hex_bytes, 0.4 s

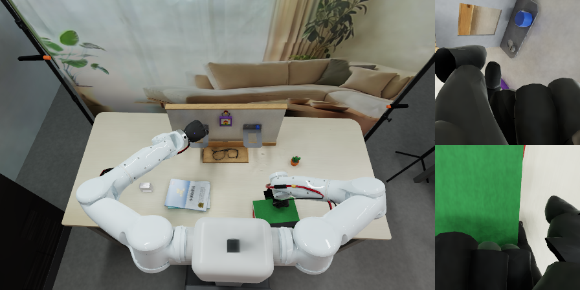R 230 1243 456, -52 72 46, -59 -69 41, 38, tips -12 -129 194, -9 -174 193, -20 -127 109, -5 -129 101, 11 -124 92. L -107 1049 692, 18 96 22, 49 -28 82, 6, tips -16 131 184, -21 146 179, -34 122 110, -15 126 104, -3 128 97. Camera 1277, -2 85 52, 100 2 0

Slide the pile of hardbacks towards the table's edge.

7DA8A883270B6EE8719078008008008008008008008008008008008008008008007D38037F484C75664BD7D7E87E18107F780F80C800800800800800800800800800
